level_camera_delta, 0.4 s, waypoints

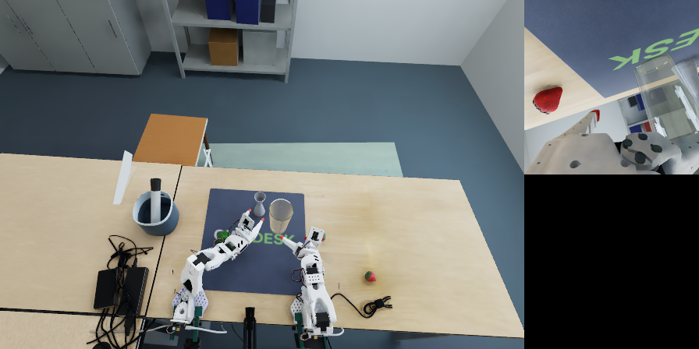R 161 908 337, -2 51 86, -94 -30 16, 91. L 7 886 401, 67 6 74, 74 1 -67, 48. Camera 971, 2 83 55, 100 -3 0

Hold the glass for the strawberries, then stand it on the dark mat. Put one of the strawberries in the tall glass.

R515504496489516513491 L530503461501515498536
